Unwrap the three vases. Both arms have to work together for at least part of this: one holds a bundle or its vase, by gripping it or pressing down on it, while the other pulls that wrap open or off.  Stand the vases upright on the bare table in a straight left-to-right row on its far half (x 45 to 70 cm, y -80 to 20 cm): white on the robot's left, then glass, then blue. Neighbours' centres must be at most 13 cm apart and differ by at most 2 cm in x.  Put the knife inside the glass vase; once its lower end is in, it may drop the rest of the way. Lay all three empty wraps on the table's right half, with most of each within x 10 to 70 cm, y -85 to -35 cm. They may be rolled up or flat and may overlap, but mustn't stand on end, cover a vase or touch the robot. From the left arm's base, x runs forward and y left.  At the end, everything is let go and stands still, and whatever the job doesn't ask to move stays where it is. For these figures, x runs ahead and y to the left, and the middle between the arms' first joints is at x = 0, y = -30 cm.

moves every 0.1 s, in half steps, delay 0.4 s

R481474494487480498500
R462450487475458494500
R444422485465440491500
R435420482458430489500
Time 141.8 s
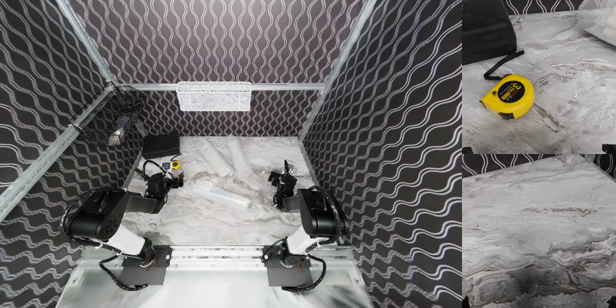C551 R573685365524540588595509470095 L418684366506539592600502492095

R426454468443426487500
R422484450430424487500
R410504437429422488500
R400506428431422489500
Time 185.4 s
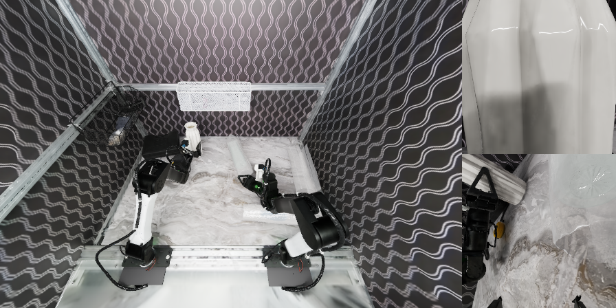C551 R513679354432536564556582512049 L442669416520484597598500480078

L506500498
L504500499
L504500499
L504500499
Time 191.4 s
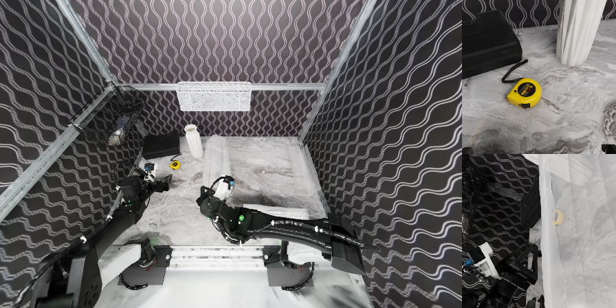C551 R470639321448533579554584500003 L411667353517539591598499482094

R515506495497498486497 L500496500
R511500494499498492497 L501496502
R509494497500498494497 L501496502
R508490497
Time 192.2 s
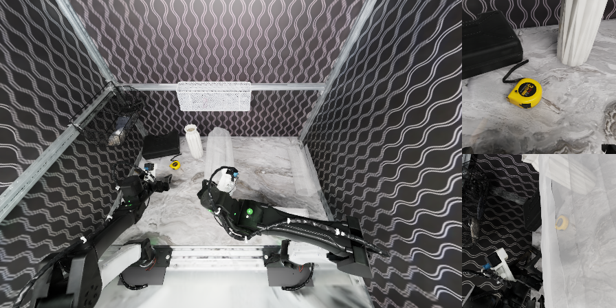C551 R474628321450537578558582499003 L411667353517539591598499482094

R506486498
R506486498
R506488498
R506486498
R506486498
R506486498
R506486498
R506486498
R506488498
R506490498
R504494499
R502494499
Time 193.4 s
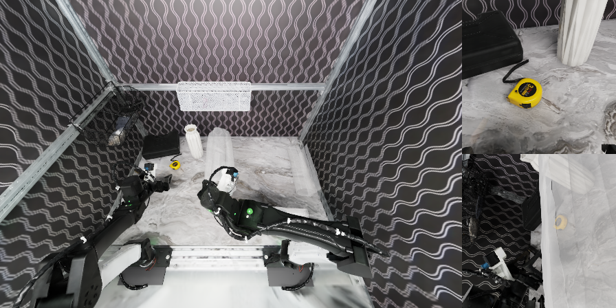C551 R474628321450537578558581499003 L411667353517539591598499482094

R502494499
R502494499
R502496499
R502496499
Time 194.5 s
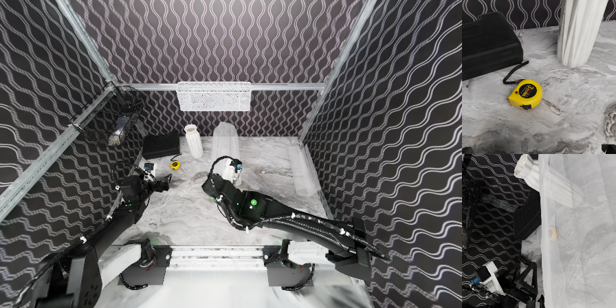C551 R483623333461543582569572495003 L411667354517539591598499482094

R598558604482506403497
R599578594486500401497
R598594585488496401497
R606620604495494403497
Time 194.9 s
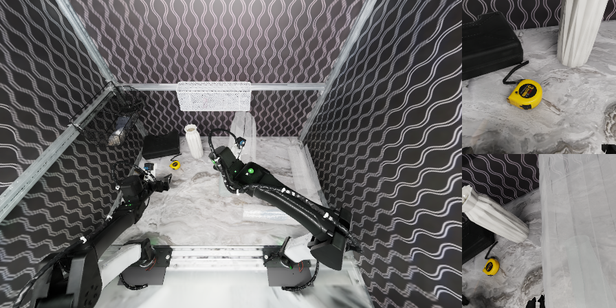C551 R495628351486557581590541486003 L411667354517539591598499482094

R605632619504492404497
R591626628512488416497
R500500500500500500497
R500500500500500500497
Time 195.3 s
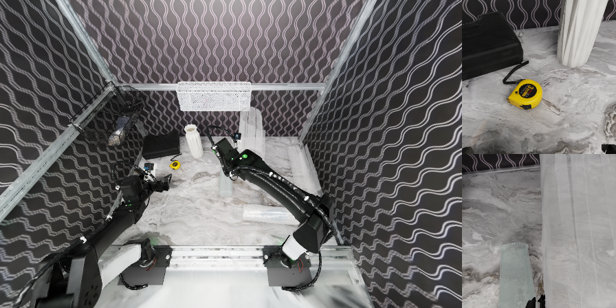C551 R509643359517569571599487490003 L411667354517539591598499482094

R480470496498504526497
R482474497497504524497
R492492503500506513497
R497496503503506508497
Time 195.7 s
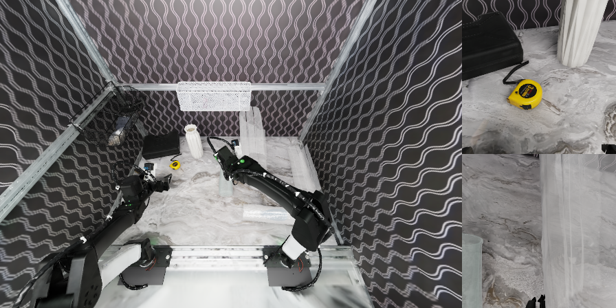C551 R513648359525565572595471493003 L411667354517539591598499482094

R499498504502506506497
R501500504503504503497
R501500504503504503497
hold
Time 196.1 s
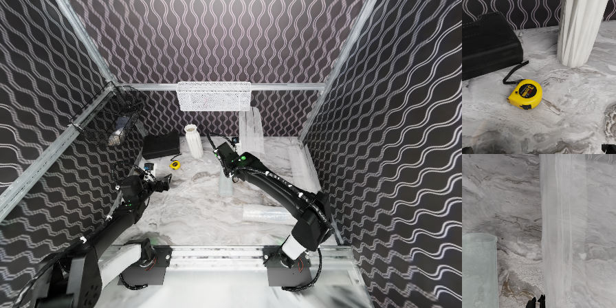C551 R511644358519568571598479494003 L411667354517539591598499482094

R501500502501502502497
R500500500500500500497
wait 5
R515528506489504485497
R528554509477506468497
R542578532475506456497
R556606553475506449497
R567630581474504448497
R576648607475504449497
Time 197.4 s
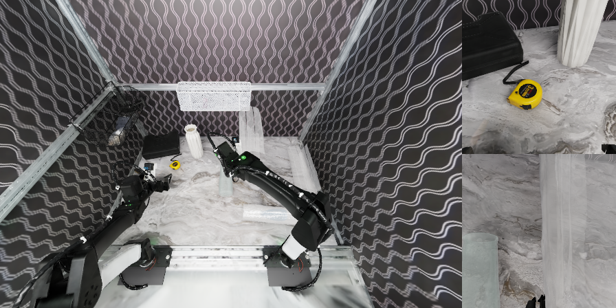C551 R511644358521569570597477494003 L411667354517539591598499482094

R576670620475502456497
R500500500500500500497
R500500500500500500497
R503500491495500504497
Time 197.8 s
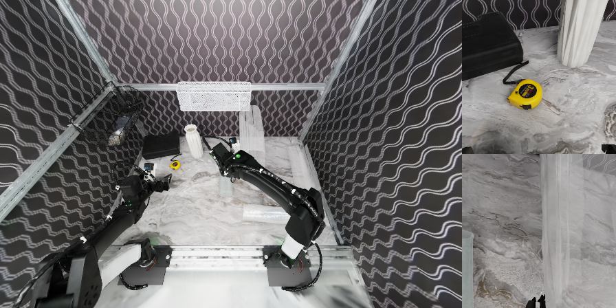C551 R515645358535563569590458493003 L411667354517539591598499482094

R503500491
R503504491
R504504492495500497497
R504502494
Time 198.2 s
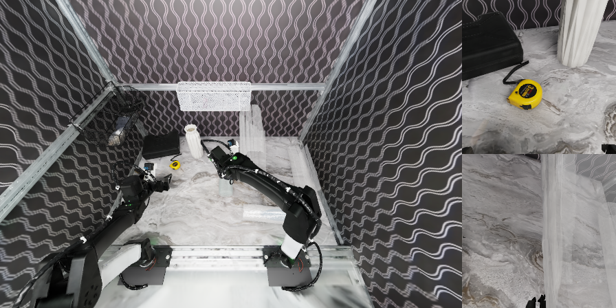C551 R515646359539560570588454491003 L411667354517539591598499482094

R504502494
R503502495
R503502495
R503502495
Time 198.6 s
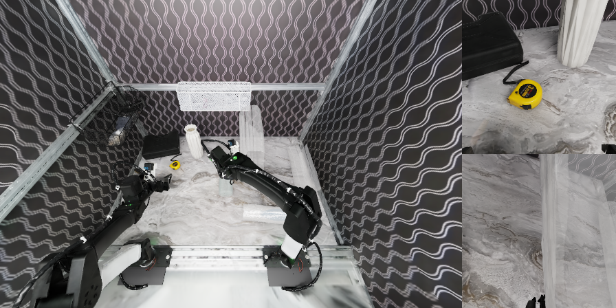C551 R515646358538561569588454492003 L411667354517539591598499482094

R503502497
R502502499499500498497
R500502500
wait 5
R499504473
R497506448
R508526442496502495497
R519542443495502491497
R537568471491506486497
R544588494487506481497
R543586528490506482497
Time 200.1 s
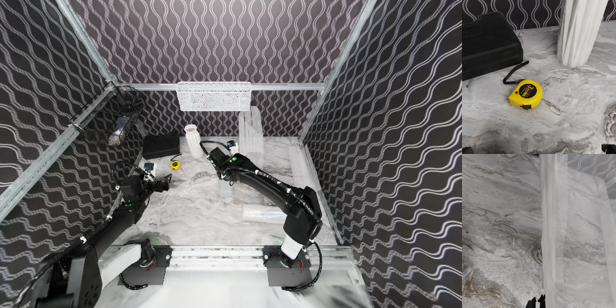C551 R514647356538561569589454493003 L411667354517539591598499482094

R539584554492504484497
R532574582494500487497
R527566599496496489497
R520560603497492492497
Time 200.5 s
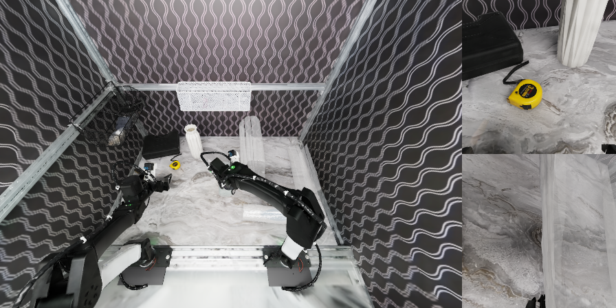C551 R518657351542563565586449495003 L411667354517539591598499482094

R513560603499490496497
R501574580500490500497
R494588557503492501497
R492592534503492501497
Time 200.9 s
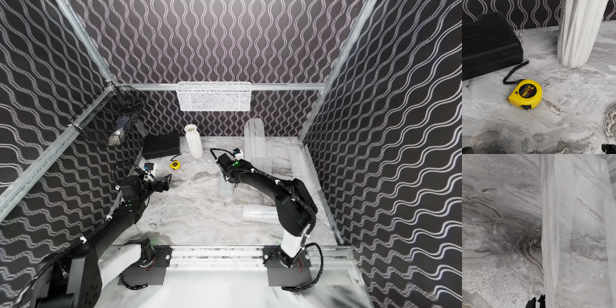C551 R526669365549562561582442494003 L411667354517539591598499482094

R495594516500494500497
R499572509
R496550506
R499536503
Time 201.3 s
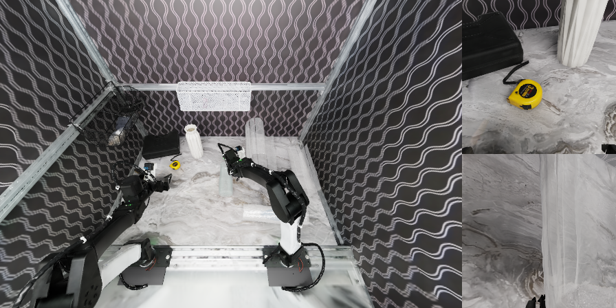C551 R527679376547562563581442495003 L411667354517539591598499482094

R501536497
R504536492495500497537
R507536489493500498537
R507532489493500498525
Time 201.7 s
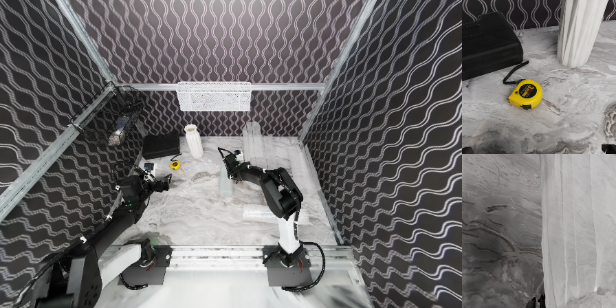C551 R526686378546561565582443496003 L411667354517539591598499482094

R507530489493500498500
R507530489493500498500
R507530489493500498500
R507528489493500498500
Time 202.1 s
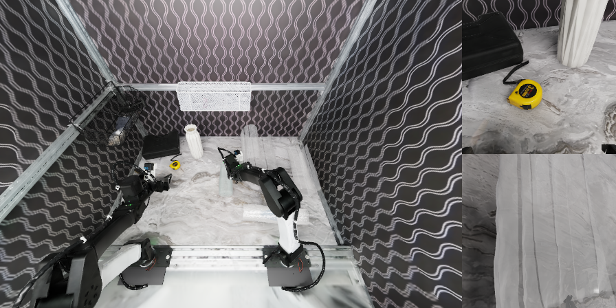C551 R526687378545561565582443496039 L411667354517539591598499482094

R492504463492500496500
R478478435492500496500
R466452417492502501500
R454424408494502506500
R447414425484508527520
R442420441473512545520
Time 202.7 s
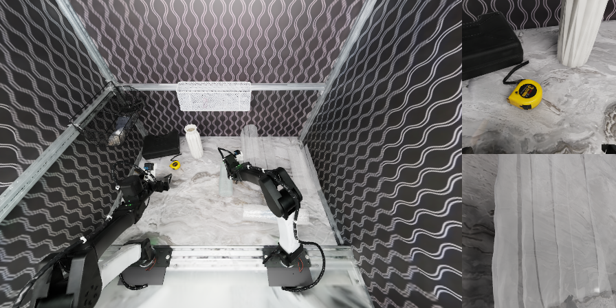C551 R525687376546562563582443497039 L411667354517539591598499482094

R434434448458514558528
R431450439446512566518
R429464433440510566527
R425480428437508565518
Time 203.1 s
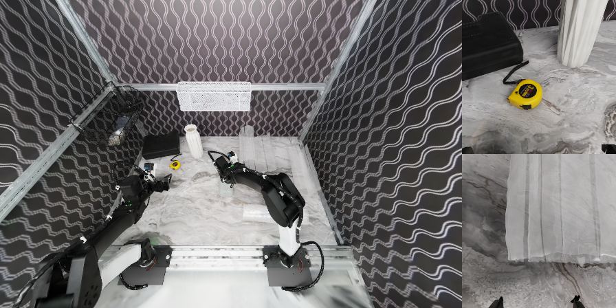C551 R514674367538569562588452500058 L411667354517539591598499482094

R430526424445506544511
R432568422454504526500
R455578435465504510500
R468564449476502504500
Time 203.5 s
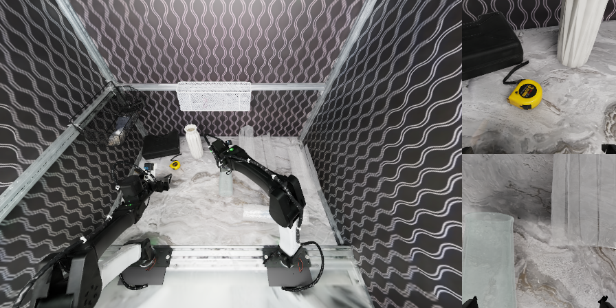C551 R501660363510587548599488502092 L411667354517539591598499482094

R487542468484502501500
R498530482489504499500
R499528485491502499500
R501526485491502497500
